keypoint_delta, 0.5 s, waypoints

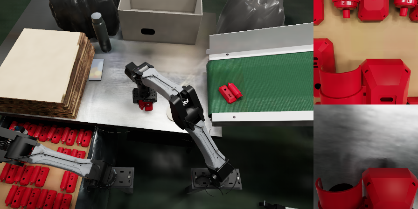R -51 849 465, 1 100 -1, 100 -1 7, 70. L -641 938 229, 5 99 16, 99 -3 -12, 69. Camera 889, 1 88 47, 100 -1 0

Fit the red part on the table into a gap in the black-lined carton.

R500499500513501502486501500 L497537509486501503512499499
